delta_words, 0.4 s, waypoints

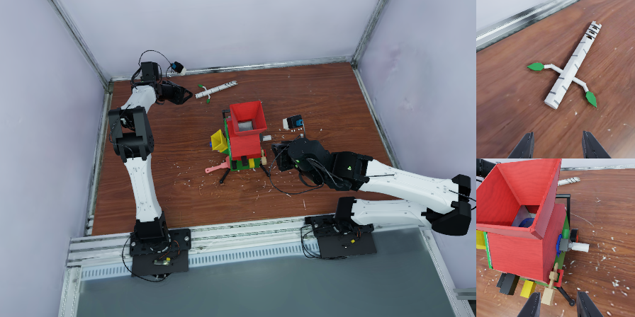R 109 706 407, -42 54 73, 91 21 36, 28. L -233 865 755, 53 66 53, 79 -15 -59, 38. Camera 936, -2 89 46, 100 2 0

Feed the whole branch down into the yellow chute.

R away 1 tipaway 0 open 1 L right 8 down 24 away 12 tipaway 12 cw 14 tipright 2 open 1
